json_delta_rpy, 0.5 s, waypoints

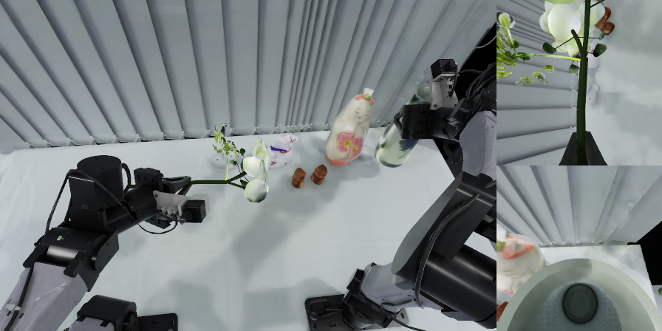R 337 -406 199, 75 -2 -67, -5 -100 -3, 66. L 239 90 173, 63 -63 -45, -57 2 -82, 7. Camera -90 -1 688, 57 -6 -82, -10 -99 0

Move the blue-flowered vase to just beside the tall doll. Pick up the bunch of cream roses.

{"right": {"position": {"x": 40.7, "y": -44.3, "z": -20.0}, "rotation": {"roll": -0.6, "pitch": -3.1, "yaw": -9.2}, "grip": 0.28}, "left": {"position": {"x": 4.9, "y": -50.8, "z": 30.0}, "rotation": {"roll": 4.8, "pitch": -21.6, "yaw": 3.3}, "grip": 0.00}}
